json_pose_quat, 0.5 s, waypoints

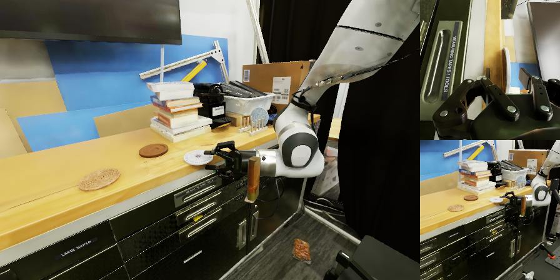R 589 78 343, 70 71 -2, 2 1 100, 55. Camera 158 338 626, 78 -50 -38, -55 -83 -4
{"arm": {"position": [0.589, 0.078, 0.343], "rotation": [0.264, 0.271, 0.660, 0.648], "gripper": 0.055}}

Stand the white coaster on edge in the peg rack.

{"arm": {"position": [0.589, 0.079, 0.346], "rotation": [0.264, 0.263, 0.657, 0.656]}}
